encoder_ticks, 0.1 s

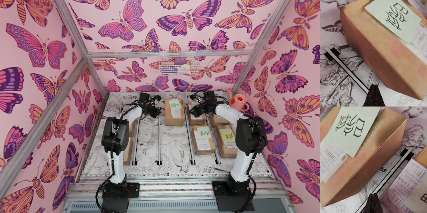R joints 11 112 83 -27 -29 -18, 460 -134 113, 37 56 -74, 65 -72 -23, 0. L joints -16 117 86 -24 31 17, 465 86 105, 33 -63 -70, -71 -65 25, 0. Camera -98 80 887, 62 0 -78, -1 -100 -1
2174,3321,2988,1737,1721,1843,0,1869,3383,3031,1773,2396,2237,0

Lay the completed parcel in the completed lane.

2181,3322,2979,1751,1735,1856,0,1875,3387,3029,1777,2401,2246,0
